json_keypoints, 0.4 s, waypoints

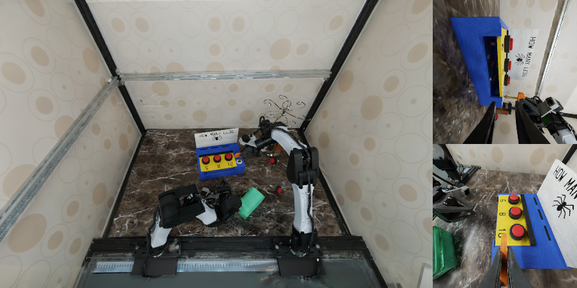R 411 -88 161, -14 83 -55, 98 17 1, 9. L 283 14 104, 99 7 -12, 11 3 99, 30. Camera -135 40 883, 65 1 -76, 0 -100 -1
{"right": {"points": [427.5, -187.1, 226.3, 396.6, -90.6, 160.5, 424.9, -85.6, 160.8]}, "left": {"points": [164.5, 6.3, 117.8, 286.2, 15.1, 128.4, 280.5, 13.8, 79.2]}}

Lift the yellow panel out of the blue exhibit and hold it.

{"right": {"points": [429.1, -189.3, 222.9, 402.8, -91.9, 157.1, 422.5, -88.5, 157.3]}, "left": {"points": [164.4, 6.4, 117.8, 286.2, 15.2, 128.4, 280.5, 13.8, 79.2]}}
